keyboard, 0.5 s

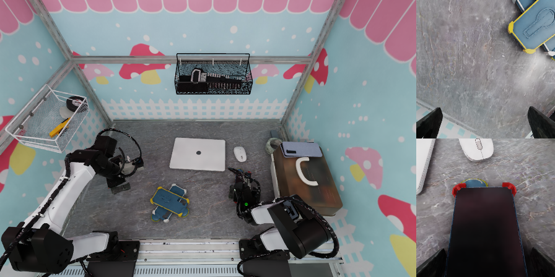R 184 882 386, 11 65 76, 99 -2 -13, 99. L -350 719 361, 9 97 23, 42 17 -89, 100. Camera 896, 0 78 63, 100 -1 0

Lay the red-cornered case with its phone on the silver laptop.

-
